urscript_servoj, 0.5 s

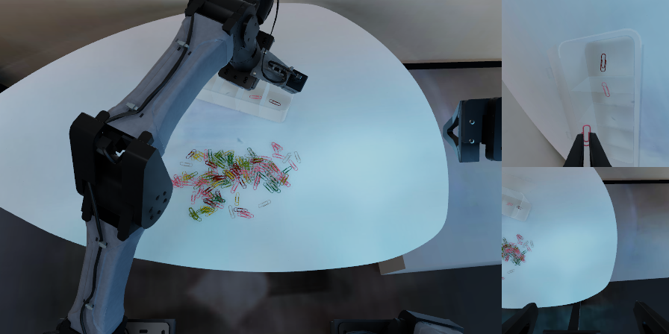R joints -12 75 98 -84 -5 -13, 270 -293 301, 47 -1 -88, 2 -100 2, 92. L joints -27 137 134 -63 1 91, 499 1 112, 35 -18 -92, -81 44 -39, 7. Camera 60 6 695, 37 0 -93, 0 -100 0
servoj([-0.2180, 1.3160, 1.7099, -1.4746, -0.0802, -0.2238]) # right
rq_move(0) # right
servoj([-0.4635, 2.3902, 2.3349, -1.1028, 0.0106, 1.5932]) # left
rq_move(235) # left

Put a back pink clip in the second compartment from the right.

servoj([-0.4597, 2.4225, 2.3145, -1.0892, 0.0046, 1.5893]) # left
rq_move(255) # left
